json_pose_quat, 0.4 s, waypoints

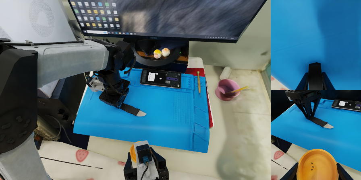R 128 7 52, 84 27 -47, 28 -96 -4, 63. L 310 96 18, -6 -5 -100, 91 -42 -4, 25. Camera 39 -3 542, 53 7 -84, 6 -100 -4
{"right": {"position": [0.128, 0.007, 0.052], "rotation": [0.090, -0.850, -0.114, -0.507], "gripper": 0.063}, "left": {"position": [0.310, 0.096, 0.018], "rotation": [0.002, 0.841, 0.540, -0.040], "gripper": 0.025}}

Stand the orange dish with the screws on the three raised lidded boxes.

{"right": {"position": [0.131, 0.008, 0.052], "rotation": [0.086, -0.851, -0.117, -0.505], "gripper": 0.022}, "left": {"position": [0.317, 0.097, 0.020], "rotation": [0.009, 0.837, 0.545, -0.033], "gripper": 0.044}}
